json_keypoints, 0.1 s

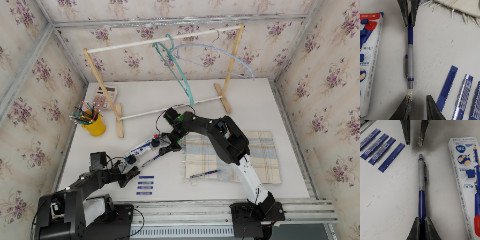R 263 98 26, -40 60 -69, 85 53 -2, 8. L 180 208 24, 37 -68 -63, -86 -50 4, 21. Camera -129 -7 923, 54 1 -84, -1 -100 -2
{"right": {"points": [311.1, 25.1, 109.4, 251.4, 90.0, 26.8, 275.2, 105.1, 26.2]}, "left": {"points": [135.4, 289.8, 99.7, 162.3, 197.6, 24.9, 197.6, 218.2, 23.4]}}

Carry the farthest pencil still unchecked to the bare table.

{"right": {"points": [311.0, 29.1, 94.9, 254.1, 95.6, 12.2, 270.9, 106.5, 11.9]}, "left": {"points": [143.5, 291.7, 101.9, 176.3, 201.2, 27.3, 211.4, 223.9, 26.9]}}
